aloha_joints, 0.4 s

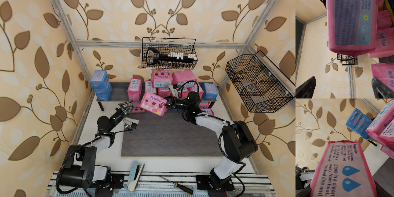R joints 24 99 61 43 -57 60, 363 7 281, 16 99 5, 55 -5 -84, 69. L joints -5 77 24 72 38 96, 339 166 280, 68 -69 24, 38 5 -92, 92. Camera -123 69 882, 64 1 -77, 1 -100 0
[-0.092, 1.337, 0.416, 1.249, 0.670, 1.672, 0.99, 0.413, 1.735, 1.062, 0.753, -0.991, 1.049, 0.75]

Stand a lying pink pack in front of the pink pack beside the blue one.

[-0.048, 1.234, 0.364, 1.205, 0.636, 1.485, 1.00, 0.347, 1.721, 1.019, 0.538, -1.134, 0.485, 0.31]
